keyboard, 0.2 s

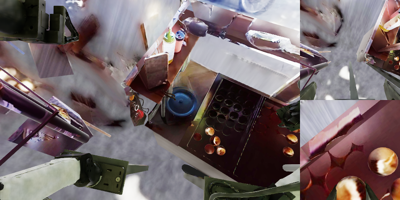R 558 788 202, 39 91 15, 34 1 -94, 34. L -227 247 256, 10 90 43, 99 -3 -17, 92. Camera 829, -9 92 38, 100 9 0

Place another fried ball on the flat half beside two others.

R> f3 x1
